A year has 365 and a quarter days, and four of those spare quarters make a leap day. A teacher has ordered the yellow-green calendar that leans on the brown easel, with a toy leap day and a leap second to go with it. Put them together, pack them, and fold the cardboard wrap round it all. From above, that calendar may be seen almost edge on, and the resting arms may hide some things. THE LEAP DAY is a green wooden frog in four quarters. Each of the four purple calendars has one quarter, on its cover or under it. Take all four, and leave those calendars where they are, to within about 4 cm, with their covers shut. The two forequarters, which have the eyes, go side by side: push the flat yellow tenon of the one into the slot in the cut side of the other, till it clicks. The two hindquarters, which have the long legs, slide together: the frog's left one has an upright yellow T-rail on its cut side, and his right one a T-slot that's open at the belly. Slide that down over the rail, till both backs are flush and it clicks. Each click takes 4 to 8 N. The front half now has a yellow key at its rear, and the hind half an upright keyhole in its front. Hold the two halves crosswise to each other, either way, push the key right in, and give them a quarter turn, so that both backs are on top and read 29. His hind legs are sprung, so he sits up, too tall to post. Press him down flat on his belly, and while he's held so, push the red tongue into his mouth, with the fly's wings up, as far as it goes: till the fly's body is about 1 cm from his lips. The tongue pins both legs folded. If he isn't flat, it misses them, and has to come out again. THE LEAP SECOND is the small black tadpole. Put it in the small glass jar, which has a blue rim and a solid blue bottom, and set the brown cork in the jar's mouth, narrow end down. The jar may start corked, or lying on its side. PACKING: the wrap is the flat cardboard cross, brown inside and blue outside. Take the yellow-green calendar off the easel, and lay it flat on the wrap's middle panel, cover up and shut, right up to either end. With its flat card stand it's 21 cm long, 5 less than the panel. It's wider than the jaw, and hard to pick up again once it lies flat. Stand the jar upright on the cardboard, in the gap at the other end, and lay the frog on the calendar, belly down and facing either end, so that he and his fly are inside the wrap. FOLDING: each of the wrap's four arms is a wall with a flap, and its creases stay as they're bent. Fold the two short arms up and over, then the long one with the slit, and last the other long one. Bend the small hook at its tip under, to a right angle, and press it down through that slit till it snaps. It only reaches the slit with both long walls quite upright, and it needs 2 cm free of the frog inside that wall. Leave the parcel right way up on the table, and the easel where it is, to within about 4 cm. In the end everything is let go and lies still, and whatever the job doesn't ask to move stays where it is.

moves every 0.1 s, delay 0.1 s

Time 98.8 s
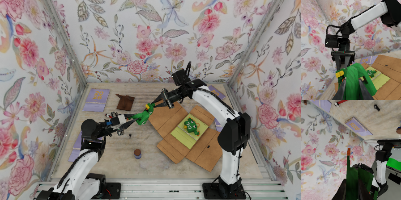C551 R500658366413546484538545419016 L485642341593485535537543418017

L507499509504500499490
L505497508504500499490
L503496506504499499490
L501495504504499499490
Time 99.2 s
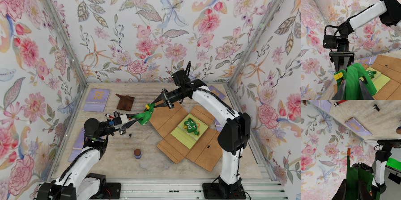C551 R500658365413546484538544419016 L487643342593485533536544418017

L501495503503499500490
L501496504
L501496504
L501496504
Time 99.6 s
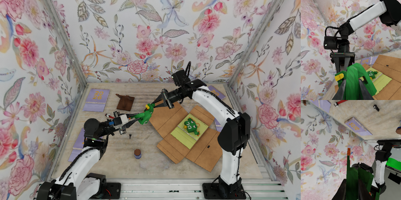C551 R500659365413546484538544419016 L487642342593484533536545419017

L501496504
L501496504
L501496504
L501496503
L501497503
